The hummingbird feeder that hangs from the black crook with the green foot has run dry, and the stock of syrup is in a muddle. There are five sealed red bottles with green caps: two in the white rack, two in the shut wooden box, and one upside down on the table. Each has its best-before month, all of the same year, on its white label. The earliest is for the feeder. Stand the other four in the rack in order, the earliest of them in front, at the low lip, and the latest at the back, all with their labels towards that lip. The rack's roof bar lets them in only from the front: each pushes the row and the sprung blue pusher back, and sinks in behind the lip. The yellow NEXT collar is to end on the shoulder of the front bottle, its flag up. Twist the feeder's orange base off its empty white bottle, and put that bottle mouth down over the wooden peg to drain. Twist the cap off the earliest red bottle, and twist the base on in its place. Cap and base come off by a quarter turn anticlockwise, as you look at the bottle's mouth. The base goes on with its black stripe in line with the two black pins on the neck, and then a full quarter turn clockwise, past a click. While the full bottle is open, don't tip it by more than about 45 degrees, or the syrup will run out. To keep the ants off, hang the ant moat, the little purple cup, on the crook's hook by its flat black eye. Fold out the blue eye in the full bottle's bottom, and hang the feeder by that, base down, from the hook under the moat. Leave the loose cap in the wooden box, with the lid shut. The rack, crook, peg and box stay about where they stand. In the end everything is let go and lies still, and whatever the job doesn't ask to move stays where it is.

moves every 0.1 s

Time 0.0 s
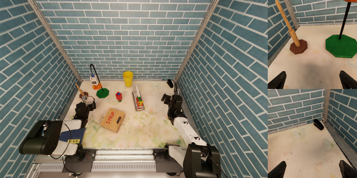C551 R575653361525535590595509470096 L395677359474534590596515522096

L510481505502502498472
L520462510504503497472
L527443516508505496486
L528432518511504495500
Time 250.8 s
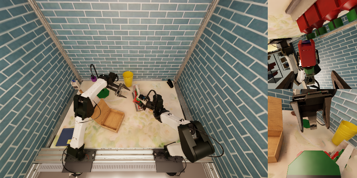C551 R504658352419524554549475584046 L488653362590538477537463585066

R489476506513487505490 L497501496495501498500
R489477506513487505490 L496501496495501498500
R490477506513488505490 L497501497496501498500
R490475505513489505490 L497502499496501498500
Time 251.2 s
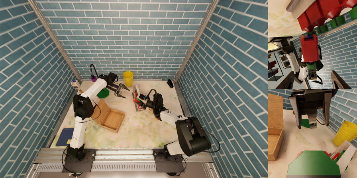C551 R504660353417524551545474585046 L488652361590536476538463585066

R489473503512490505490 L499503499497500498500
R489472502512491505490 L499504500497500499500
R489472502512491505490 L499504499497500500500
R490473502511492505490 L499503500
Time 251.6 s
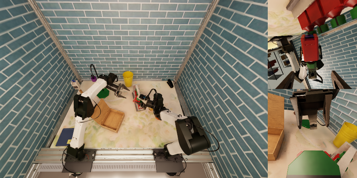C551 R504659353416523549543473586046 L487653360590535475538464586066

R490474502511492505490 L499502500
R491476502510493505490
R494483500508495503490
R496490499505497502490 L500497500
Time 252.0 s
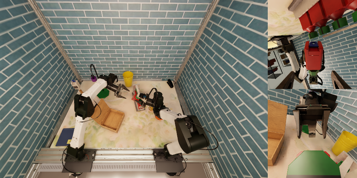C551 R502654354413516546539468586046 L487653360590535474538466586066

R498495499503499501490
R499498500
hold
R501502501
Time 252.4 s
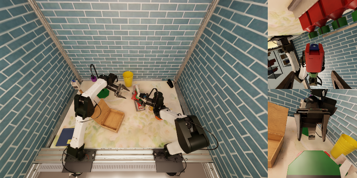C551 R502652354412514545539466586046 L487653360590535474538466586066

R501503501
R501503500
R500503500
R501502500
R501502501
R501502501
R501502500
R500502500
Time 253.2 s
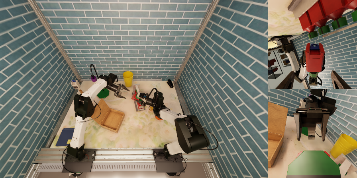C551 R502652354412514546539466585046 L487653360590535474538466586066

R500502500
hold
R501502499
hold
hold
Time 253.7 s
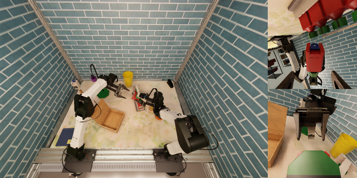C551 R502653354412514546540466585046 L487653360590535474538466586066

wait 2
L513503496500502500500
L524506492500503499500
L523506493
L527510491499503500500
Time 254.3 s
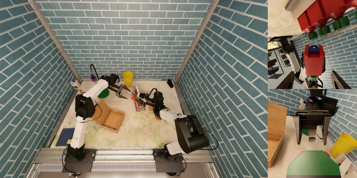C551 R502653354412514546540466585046 L491655360590535473539465585066

L526508491499503500500
L524508493
L518508495
L515508495498501501500
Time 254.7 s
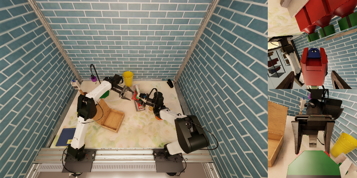C551 R502653354412514546540467586046 L497656358589534471541465584066

L514506496499501500500
L514507496
L515508495499502501500
L514509495
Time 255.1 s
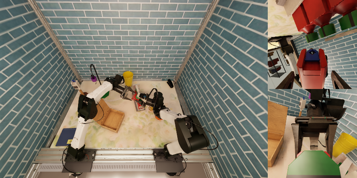C551 R502653354412514546540467586046 L499656357589534471541464584066

L514509495
L514511496
L511512498
L509512498
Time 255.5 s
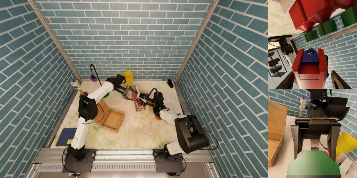C551 R502653354412514546540467586046 L502655356589534470542463583066

L506513498
L505513498498501502500
L505513498498501502500
L505513498498501502500
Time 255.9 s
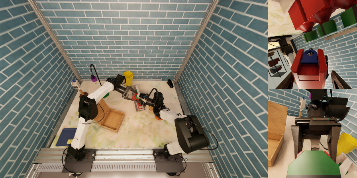C551 R502653354412515546540467586046 L503656356589533469542463583066

L504512498
L503509499
L501506500
L500503501500500501470
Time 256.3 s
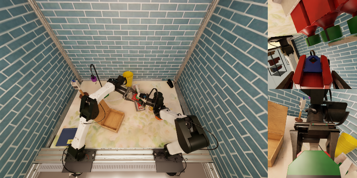C551 R502653354412514546540467586046 L504658355589534468543465583058

L500502501500499501470
L499501501500499501485
L499501501500500500490
L499501501500500500490
L500500501500500500490
L499501501
L499501501
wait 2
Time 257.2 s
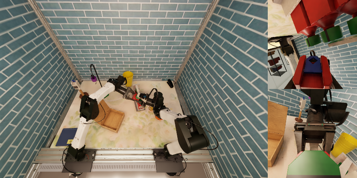C551 R502653354412515546540467586046 L504658356589534468543465583047

R500499500500500500521
R499499500500500500521
R500499501500500500515
R500503502 L501492499
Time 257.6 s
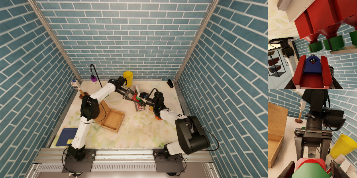C551 R502652354412513546539465585065 L504662356588536468544468584047

R500505502 L501487498502500497490
R500505502 L501487498502500497490
R500505502 L501488499502500497490
R500505502 L500488498
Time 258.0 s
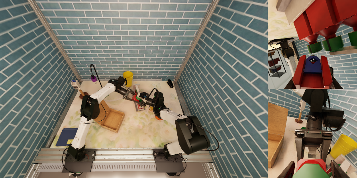C551 R502652354412513546539465585065 L504662356588536468544467584047

R500505502 L500487498
R500505502 L500488497
R500505502 L500488498
R500503501 L500491498
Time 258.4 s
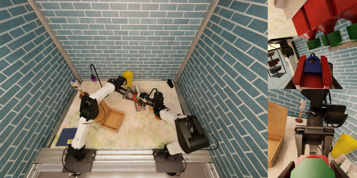C551 R502653354412514546539466586065 L504659356588535469543465583047

L500496499
hold
L500503500
L500503500
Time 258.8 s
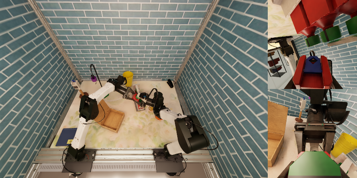C551 R502653354412514546539467586065 L504658356589534469543465583047

L500503500
L500503500
L500503500
L500503500
L500503500
L500503500
L500503500
L500502500
L500502500
L500502500
L500502500
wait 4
R512500492499499500500
R524500483498498500500
R533500474498497500500
R534500466493499501500
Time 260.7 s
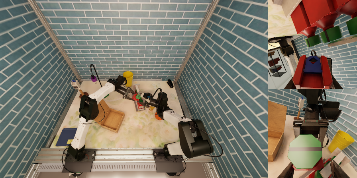C551 R510651352414514548542467585065 L504658356589534469543465583047

R530502462488502502500
R520502462482506503500
R511504464478509503500
R506503472474513504500
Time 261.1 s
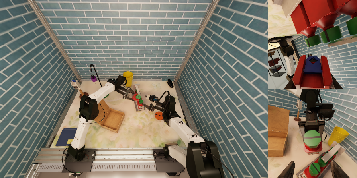C551 R517647343416516552547473584065 L504658356589534469543465583047

R506504479472517504500
R506505485470520504500
R508502489471522504500
R508499491472522504491
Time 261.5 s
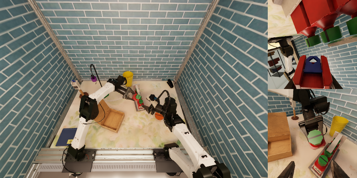C551 R518643337426526562563494578064 L504658356589534469543465583047

R509500490473522504491
R508502490473522504495
R508503491474522504500
R507503493474522503500
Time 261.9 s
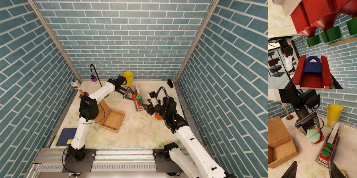C551 R518640334437538567576513564057 L504658356589534469543465583047

R507503495474523503500
R505503497474523503500
R505505498474523503500
R504505499474522503500
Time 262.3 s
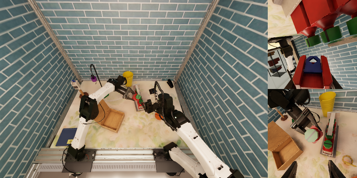C551 R517637334448552567585528545057 L504658356589534469543465583047

R504503498475522503500
R502500499476522503500
R501500499476522503500
R500500500476522503500
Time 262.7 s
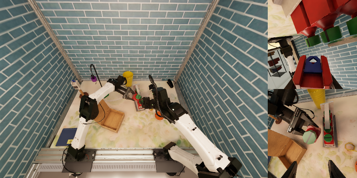C551 R515634336458565563590538521057 L504658356589534469543465583047

R500501500476522502500
R499501501476522502500
R497501502476521502500
R498502503481518502500
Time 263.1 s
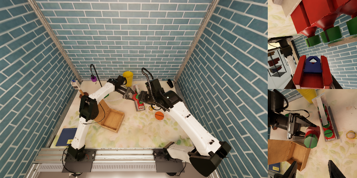C551 R512630339467576556590543496057 L504658356589534469543465583047

R499505501485513501500
R501506499489510500500
R500504500492507500500
R499502502493506500500
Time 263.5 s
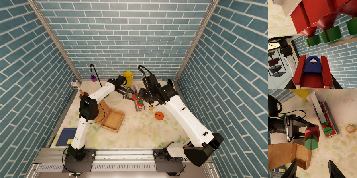C551 R511630341470581551589543483057 L504658356589534469543465583047

R498501503494506500500
R498501504494506500500
R499503502495504500500
R501504500496503500500
